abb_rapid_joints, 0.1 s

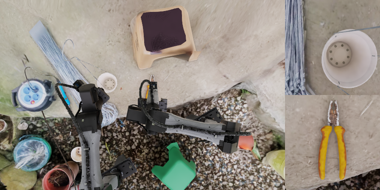R joints 49 96 82 -73 24 80, 255 -88 164, 33 -24 -91, -53 -85 3, 84. L joints -23 103 88 -49 -3 -35, 408 113 166, 43 -13 -89, 18 -96 22, 44. Camera 274 -43 982, 3 -2 -100, -50 -86 0
T_ROB_R: MoveAbsJ [48.9,95.8,81.6,-73.2,24.1,79.8], vmax, fine, tool0;
T_ROB_R: g_MoveTo 84.3;
T_ROB_L: MoveAbsJ [-22.7,103.3,88.3,-48.7,-2.8,-35.2], vmax, fine, tool0;
T_ROB_L: g_MoveTo 43.9;

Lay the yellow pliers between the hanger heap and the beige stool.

T_ROB_R: MoveAbsJ [49.3,97.1,82.9,-74.2,24.3,82.0], vmax, fine, tool0;
T_ROB_R: g_MoveTo 83.5;
T_ROB_L: MoveAbsJ [-23.7,105.3,89.7,-50.9,-6.4,-39.7], vmax, fine, tool0;
T_ROB_L: g_MoveTo 44.4;
